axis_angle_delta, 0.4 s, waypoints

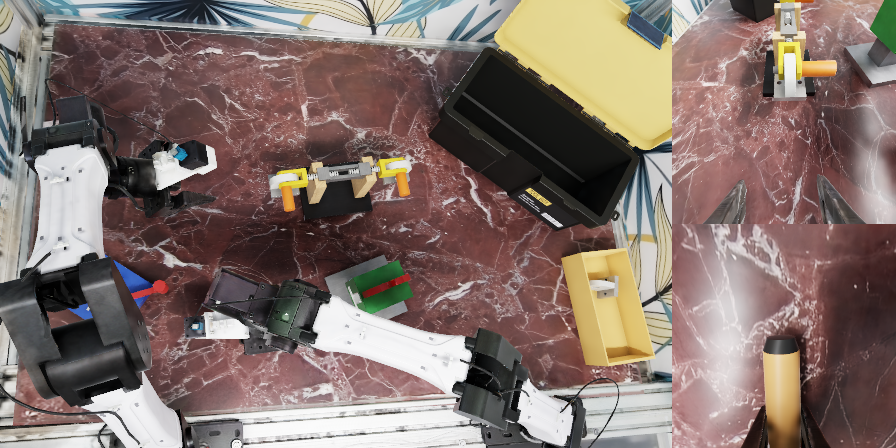R 187 195 15, -3 24 -97, 100 9 -1, 21. L 404 265 109, 14 -81 -57, -99 -16 -2, 51. Camera 153 197 857, 23 -18 -96, -4 -98 17

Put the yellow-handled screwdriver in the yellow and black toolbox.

right position: 0.0 -0.5 2.0; rotation: -0.46 -0.09 -0.89 2.6; gripper: 0.0
left rotation: -0.91 0.41 -0.02 0.1; gripper: 5.0
